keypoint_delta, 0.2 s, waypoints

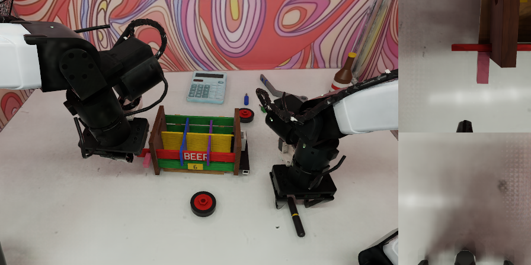R 183 482 300, -1 100 1, 100 1 2, 55. L -146 370 337, 2 97 25, 99 1 -13, 0. Camera 495, -2 68 74, 100 3 0

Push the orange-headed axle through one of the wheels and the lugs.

R500490500495500496504500497 L500500500500500500500500500
